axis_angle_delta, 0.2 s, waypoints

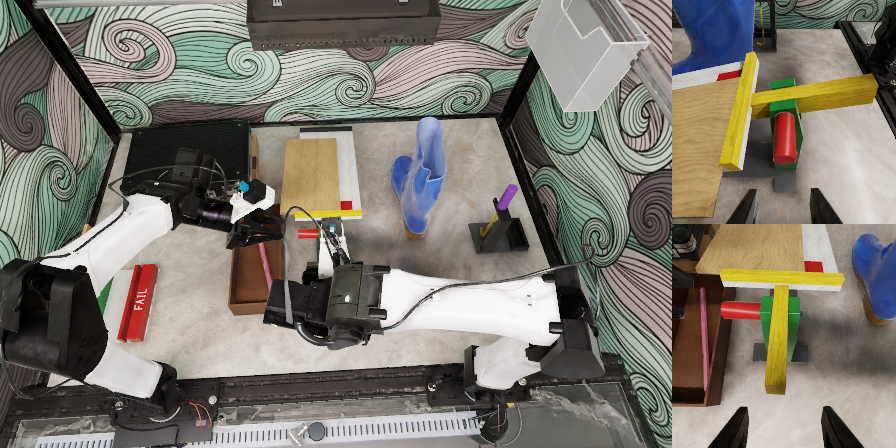R 173 -32 219, 74 1 -67, 2 -100 2, 45. L 280 75 190, -2 -89 -46, -100 2 1, 32. Camera -124 -23 853, 52 -2 -85, -5 -100 -1

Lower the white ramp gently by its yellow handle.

right position: 1.5 0.4 -1.1; rotation: -0.73 -0.19 -0.66 0.2; gripper: 4.5
left position: -0.2 -1.5 -0.8; rotation: -0.56 0.73 0.39 0.5; gripper: 3.1
